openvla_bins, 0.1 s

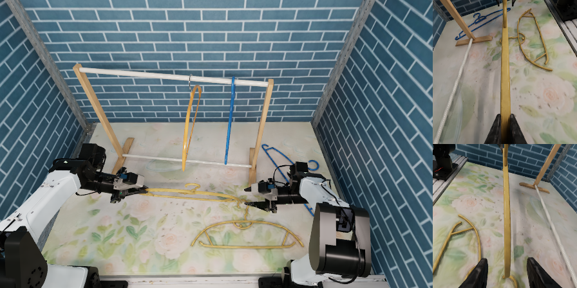R 106 178 803, -93 12 34, 4 -90 43, 42. L -234 149 774, 82 27 50, -3 90 -44, 10. Camera 881, 1 -65 -76

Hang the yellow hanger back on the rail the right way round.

128 128 128 128 128 128 117 128 128 128 128 129 128 0
